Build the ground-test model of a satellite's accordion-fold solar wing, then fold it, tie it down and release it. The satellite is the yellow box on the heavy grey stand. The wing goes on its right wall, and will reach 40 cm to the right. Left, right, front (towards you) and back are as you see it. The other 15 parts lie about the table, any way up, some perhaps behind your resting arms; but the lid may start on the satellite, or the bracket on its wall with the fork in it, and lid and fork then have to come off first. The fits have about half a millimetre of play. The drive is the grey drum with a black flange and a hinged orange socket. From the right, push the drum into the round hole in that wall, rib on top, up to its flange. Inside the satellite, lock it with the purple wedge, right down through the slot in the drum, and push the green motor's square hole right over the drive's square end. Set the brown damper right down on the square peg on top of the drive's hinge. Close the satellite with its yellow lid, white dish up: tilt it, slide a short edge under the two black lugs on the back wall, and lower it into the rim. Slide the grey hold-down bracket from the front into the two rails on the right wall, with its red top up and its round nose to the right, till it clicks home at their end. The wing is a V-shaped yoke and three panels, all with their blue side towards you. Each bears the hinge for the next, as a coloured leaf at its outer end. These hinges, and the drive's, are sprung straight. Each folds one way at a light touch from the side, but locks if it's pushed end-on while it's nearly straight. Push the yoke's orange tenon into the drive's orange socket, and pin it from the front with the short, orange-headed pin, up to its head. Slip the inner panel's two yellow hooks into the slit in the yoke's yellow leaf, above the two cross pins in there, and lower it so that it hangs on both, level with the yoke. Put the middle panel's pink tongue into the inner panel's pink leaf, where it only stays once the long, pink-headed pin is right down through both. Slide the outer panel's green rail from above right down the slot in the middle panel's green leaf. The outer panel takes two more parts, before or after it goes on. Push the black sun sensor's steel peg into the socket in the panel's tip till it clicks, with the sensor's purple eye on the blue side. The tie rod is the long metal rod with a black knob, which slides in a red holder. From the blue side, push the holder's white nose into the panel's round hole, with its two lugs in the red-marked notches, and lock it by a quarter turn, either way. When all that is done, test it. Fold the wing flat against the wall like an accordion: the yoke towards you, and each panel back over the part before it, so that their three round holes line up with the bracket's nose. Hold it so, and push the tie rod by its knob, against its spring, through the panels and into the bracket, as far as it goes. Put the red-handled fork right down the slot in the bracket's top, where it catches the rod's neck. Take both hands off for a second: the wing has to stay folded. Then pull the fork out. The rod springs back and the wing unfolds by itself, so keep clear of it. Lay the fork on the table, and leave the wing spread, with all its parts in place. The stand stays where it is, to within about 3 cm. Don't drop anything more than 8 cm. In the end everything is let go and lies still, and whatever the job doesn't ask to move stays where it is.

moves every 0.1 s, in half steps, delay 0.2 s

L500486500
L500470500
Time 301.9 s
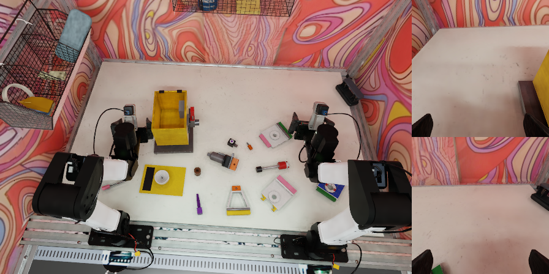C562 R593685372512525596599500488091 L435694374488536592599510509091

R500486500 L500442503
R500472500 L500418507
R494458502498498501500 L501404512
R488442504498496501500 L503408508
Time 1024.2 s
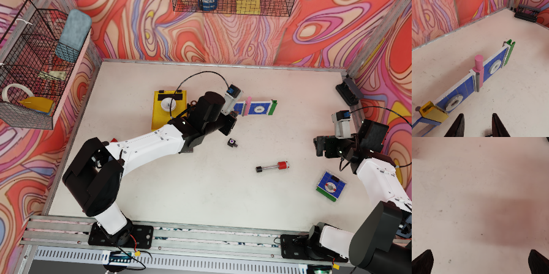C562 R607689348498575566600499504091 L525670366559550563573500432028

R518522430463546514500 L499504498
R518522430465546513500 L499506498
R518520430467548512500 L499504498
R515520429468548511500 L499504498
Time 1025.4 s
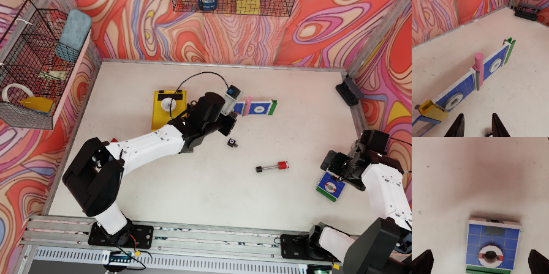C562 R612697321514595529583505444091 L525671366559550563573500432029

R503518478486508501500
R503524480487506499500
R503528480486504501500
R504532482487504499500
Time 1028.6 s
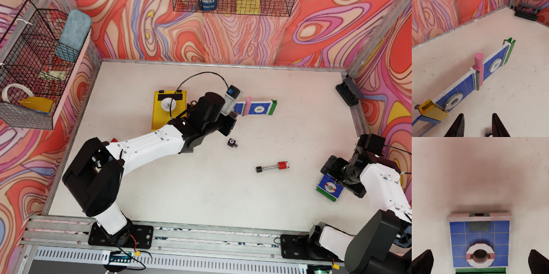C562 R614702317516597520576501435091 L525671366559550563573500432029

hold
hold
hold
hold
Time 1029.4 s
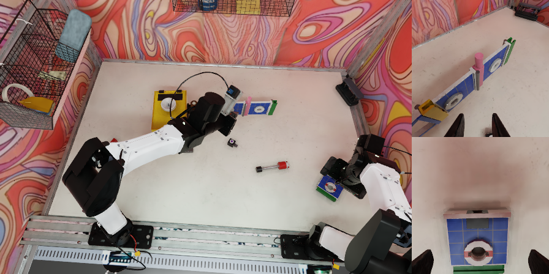C562 R613702316516597519576500435091 L525671366559550563573500432029

R498522511504494502500
R502532513
R502538513
R500532510
R503526510
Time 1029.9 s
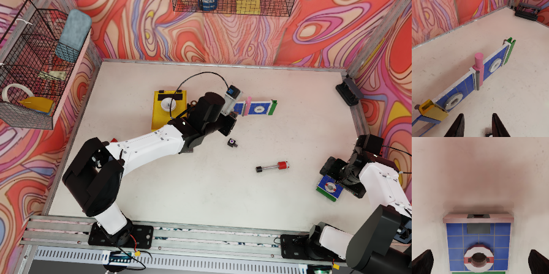C562 R614705317516597518578500437091 L525671366559550563573500432029

R503524510
R500524507
R499524506
R499522506
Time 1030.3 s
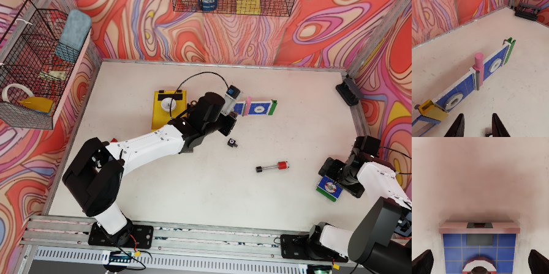C562 R614708318516597519578500438091 L525671366559550563573500432029

R499520506
R498520504
R498516501
R498514501
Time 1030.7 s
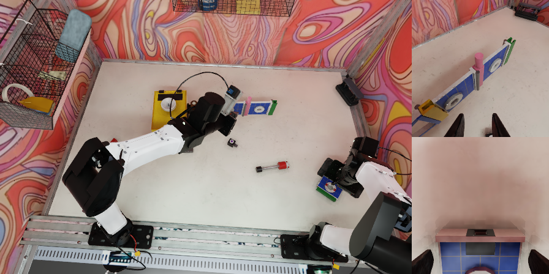C562 R615710318516597519578500438091 L525671366559550563573500432029

R497512500
R494512499
R494510499
R493510498
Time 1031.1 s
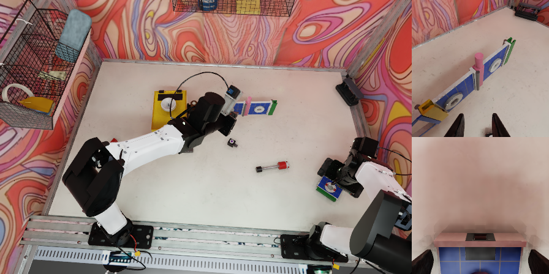C562 R615711319516597520578500438091 L525671366559550563573500432029

R493510498
R495510496
R493510498
R493510498
R495510496
R495510496
R493510498
R493510498
R495510496
R495510496
R493510498
R493510498
R495510496
R495510496
R493510498
R493510498
R495510496
R496510498
R493510498
R493510498
R493510498
R494510499
R493510498
R496508498
R497506500
R497506500
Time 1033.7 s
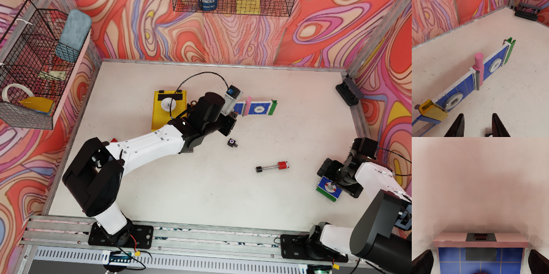C562 R615711319516597520578500438091 L525671366559550563573500432029

R497506500
R497506500
R496506498
R498506497
R499504498
hold
R500502500500502500460
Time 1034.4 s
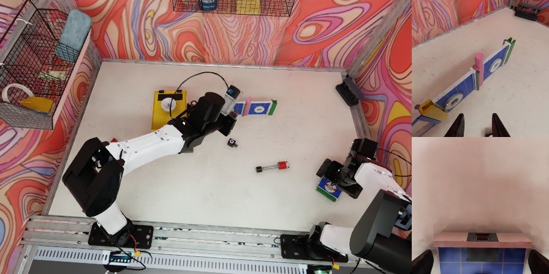C562 R614712319515597520578501438091 L525671366559550563573500432029

R500502500500502500460
R500502500500502500460
R500502500500502500460
R500502500500502500460
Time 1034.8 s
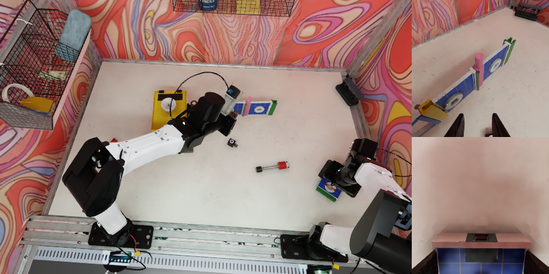C562 R614712319515597520578501438077 L525671366559550563573500432029

hold
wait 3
R500486500 L506472505500502500540
R500470500 L512444509500502500540
R490456507502500503490 L515412514499502498540
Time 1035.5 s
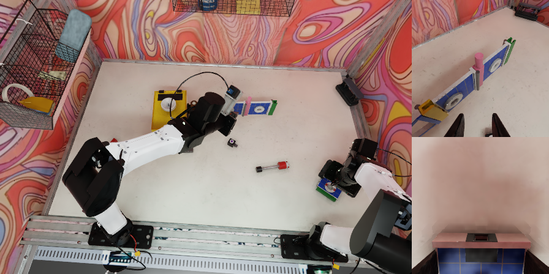C562 R615712319515597520578501438077 L525671366559551563573500432038

R480442517505500506490 L515394514500502497523
R476434528510500510490 L510404510498502501514
R454438536511500519490 L503420498496502505500
R437444539510500527490 L500426490495502506500
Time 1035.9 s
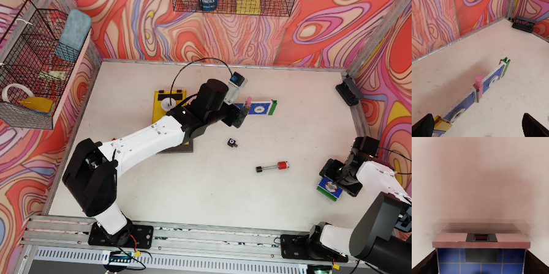C562 R614708319514597519577502437077 L527657368560548564573500432089

R424448541509502533490 L498428487493502508500
R418448541509502536490 L502434469496504511500
R413452537506504538490 L509442448498508514500
R409454532502504540490 L514456435499512518500
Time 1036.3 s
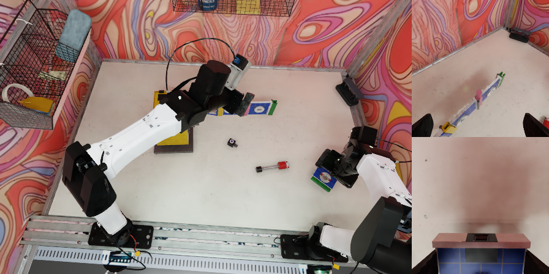C562 R606702325503597525577513437077 L527642368560547564573499432090

R409454528501504542490 L513464426500512520500
R409450525499504543490 L506458424504512519500
R407448522498504541490 L503458420505512521500
R406446517496504542490 L498456420508514521500
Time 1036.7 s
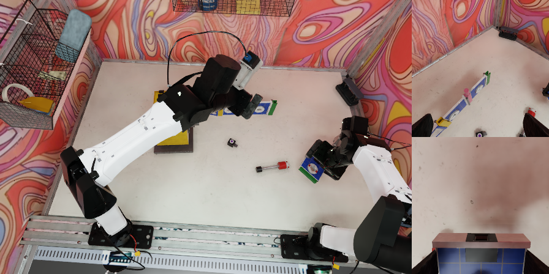C562 R594697331487596526573527437077 L531634358562551559568503427090

R405444513494504542490 L492454422510514520500
R404442508491504542490 L486458421511514522500
R404440504488502541490 L482458421511514522500
R406440500486502542490 L477456422513514521500
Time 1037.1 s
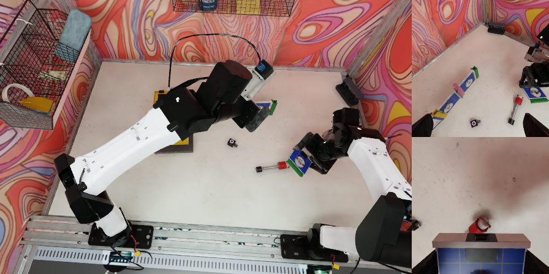C562 R581691334470592525566539435077 L533627344563554556561510421090

R408440496485502541490 L473460423513514521500
R408438490482502540490 L464462424514514522500
R408434486481502539490 L461462427514514522500
R409432485480502540490 L458464429515514524500
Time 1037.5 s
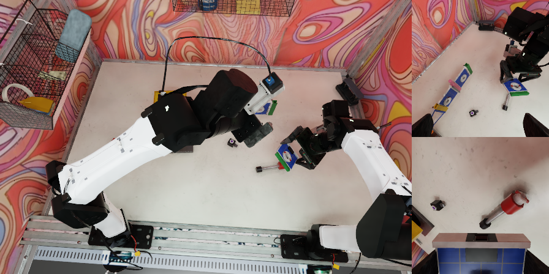C562 R568685335455587520558546432077 L531620331564556552552519417090

R410430479477500539490 L461492440515512521500
R411430474474500539490 L465522449514512519500
R415432473474498536490 L469544461511508519500
R417428469472498536490 L485560479508504511500
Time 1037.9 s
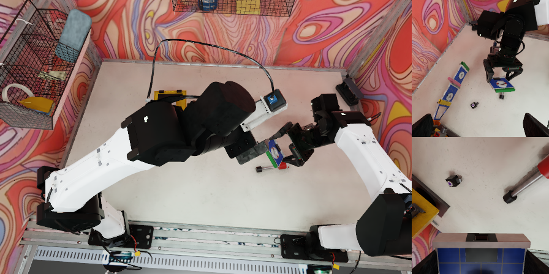C562 R555678334441580513550548428077 L527615318564558550543527414090

R418424466469498535490 L501570494506502505500
R432432468473498530490 L510562503
R439436468474498529490 L515556507506500495500
R449444468476498525490 L515548507507500490500
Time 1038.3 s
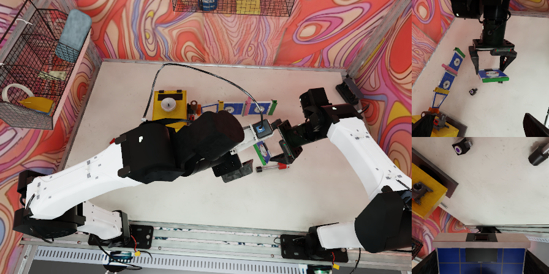C562 R543671331431572504544546423077 L521627313560563549537532413090

R454446472479496523490 L511548504507500490500
R458450474481496519490 L512536506506500488500
R466452478485496516490 L518524507506500488500
R472458479486496515490 L516518508506500491500
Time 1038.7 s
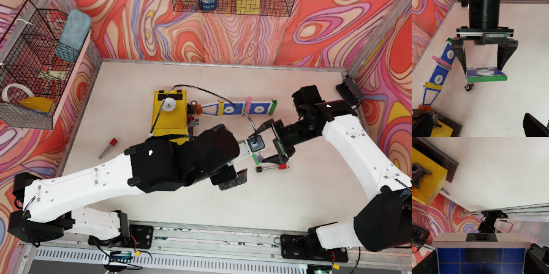C562 R537666328425566496540542419077 L520639313559564549536533413090

R476462481488498514490 L515514507504500492500
R480466483491498512490 L512506506505500494500
R485468486496496511490 L514504509505500494500
R487470489497496510490 L517502513504500495500
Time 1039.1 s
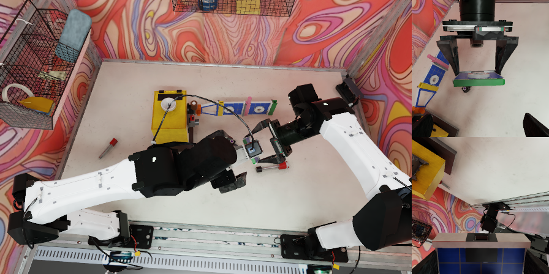C562 R534663326422562493539539416077 L521644313561562549537533413090

R490472490499496508490 L518504514
R490474490499496508490 L519508513
R490474490499496508490 L521514515
R490474490499496508490 L521518515
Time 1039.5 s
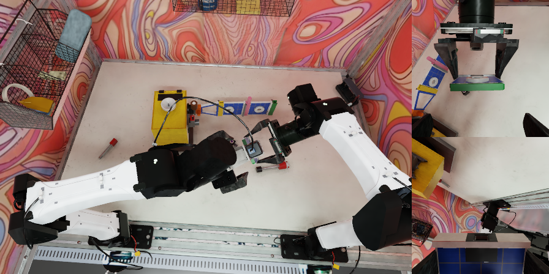C562 R533663326422562492539538416077 L522645313562560550538533413090

R490474490499496508490 L519516513
R490474490499496508490 L516514511
R490474490499498508490 L514514509
R491478492500498507490 L512512509
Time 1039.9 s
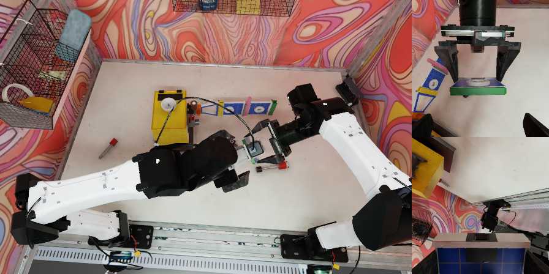C562 R533662326422561492539538416077 L523645314563559550538533414090

R494486495 L512514509
R496488495 L512514509
R496488495 L512514509
R496488495 L512512509
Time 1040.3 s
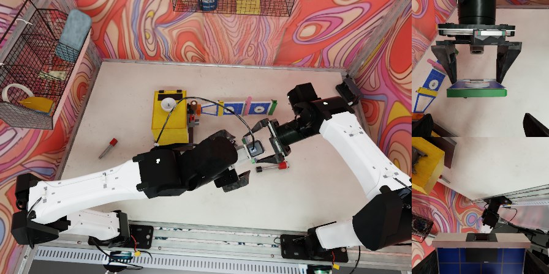C562 R532661325420560491538538416077 L523645314563559550538533414090

R496488495 L512514509
R496488495 L512514509
R496488495 L512514509
R498490497 L512514509
R500490497 L512514509
R500492497 L509512506
R500494497 L505506504
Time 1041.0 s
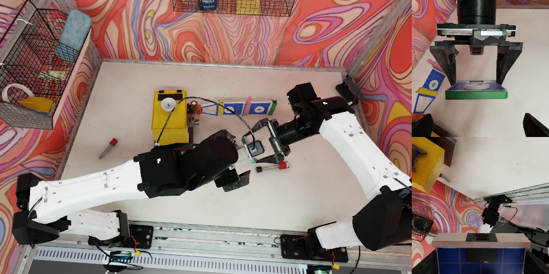C562 R532660325420559490538538416077 L523646315563559550538533414090

R502494499
R502494499
R502494499
R502496499
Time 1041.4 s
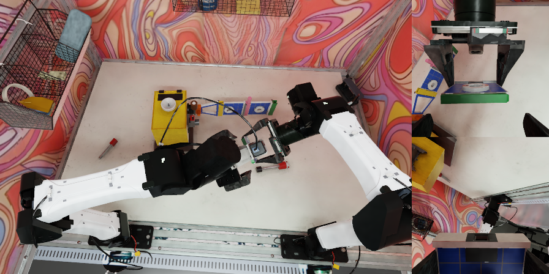C562 R532660325420559490538538416077 L524647315562560550538534414091

R502496499
R502496499
R502496499
R502496499
R502496499
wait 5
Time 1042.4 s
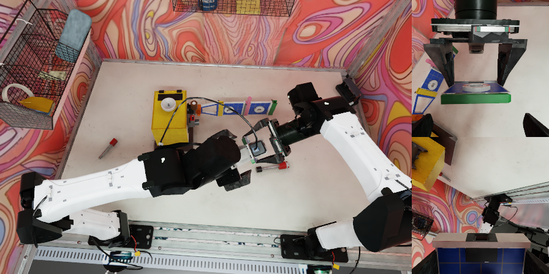C562 R532659325420559491538539416077 L524647316562560550538534414091

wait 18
L500500500
hold
hold
hold
hold
hold
L502502503504500499500
L504504509506500498500
L507508510508500497500
L507514510508500497500
L507520510509500496500
L508516511509500496500
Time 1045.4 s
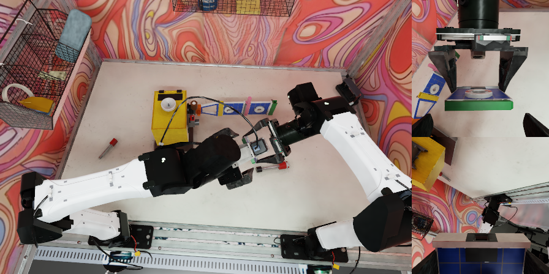C562 R532659325420559491538539416077 L526646316564557551538534414091

L508514514509498496500
L509508516509498496500
L512514516506498498500
L513520515
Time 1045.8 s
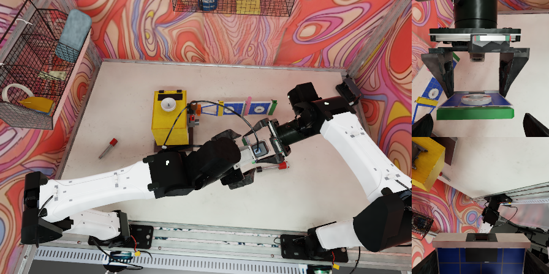C562 R532659325420559491538539416077 L528648317566554552538536415091

L509524513
L508524511
L507522510
L506522508
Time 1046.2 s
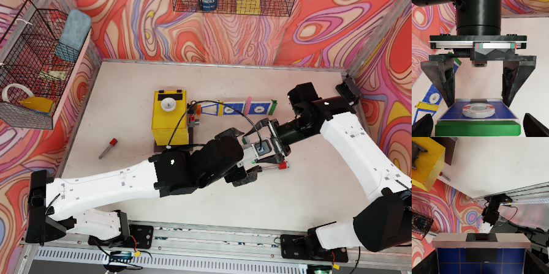C562 R532659325420559491538539416077 L530648320567552554539537416091

L508524507
L508522507
L504522505
L501518502
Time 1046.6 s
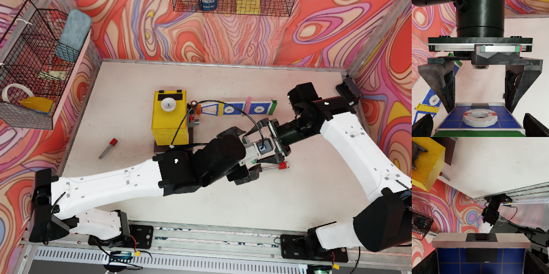C562 R532659325420559491538539416077 L531649321566551554540538416091

L498514501
L497514500
L497516500
L497516500
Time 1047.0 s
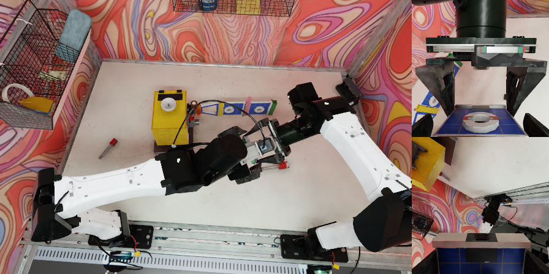C562 R532659325420559491538539416077 L532650322566551555540538416091

L497516500
L497516500
L497516500
L497516500
L497516500
L497516500
L497516500
L497516500
L497516500
L497514500
L497508500
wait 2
